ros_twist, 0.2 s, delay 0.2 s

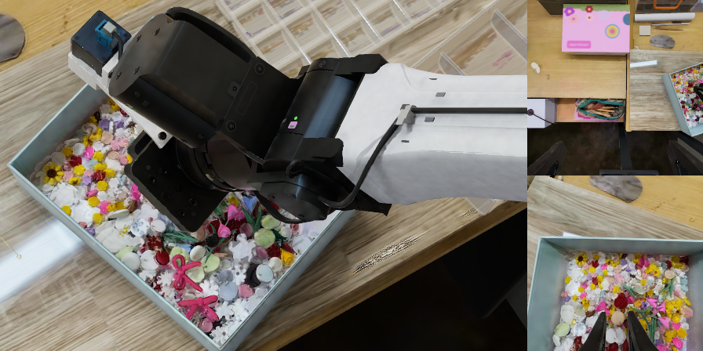R 342 8 56, 47 30 -83, 39 -91 -11, 21. L 273 278 313, 46 2 -89, 2 -100 -1, 95. Camera 58 74 844, 27 -15 -95, -50 -87 0

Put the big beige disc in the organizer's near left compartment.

right_twist: {linear: {x: -0.002, y: 0.002, z: -0.019}, angular: {x: -0.01, y: 0.07, z: 0.01}}
right_gripper: {position: 0.021}
left_twist: {linear: {x: 0.000, y: 0.000, z: 0.000}, angular: {x: 0.00, y: 0.00, z: 0.00}}
left_gripper: {position: 0.095}
